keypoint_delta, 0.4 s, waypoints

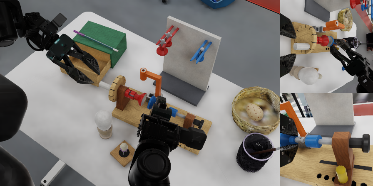R 56 866 577, 5 64 77, -30 74 -60, 19. L -146 830 663, 75 53 -40, -47 -1 -88, 35. Camera 967, 0 81 59, 100 0 0

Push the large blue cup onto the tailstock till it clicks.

R508503496488513491499485513 L500500500498500496503500504
